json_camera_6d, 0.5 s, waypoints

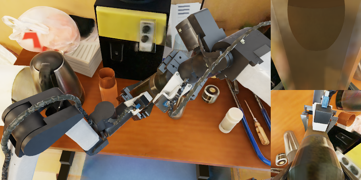R 94 -24 595, -35 20 92, -73 -68 -14, 76. L 37 8 738, 71 -60 38, 62 78 8, 77. Camera 735, 1 -59 -81
{"right": {"position": [0.094, -0.024, 0.595], "rotation": [-0.591, 0.712, -0.379, -0.725, -0.675, -0.135], "gripper": 0.076}, "left": {"position": [0.037, 0.008, 0.738], "rotation": [0.340, -0.181, -0.923, 0.622, 0.779, 0.077], "gripper": 0.077}}

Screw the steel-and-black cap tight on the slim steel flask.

{"right": {"position": [0.089, -0.023, 0.608], "rotation": [-0.935, -0.026, -0.355, -0.045, -0.981, 0.190], "gripper": 0.074}, "left": {"position": [0.037, 0.009, 0.739], "rotation": [0.337, -0.183, -0.923, 0.623, 0.779, 0.073], "gripper": 0.036}}
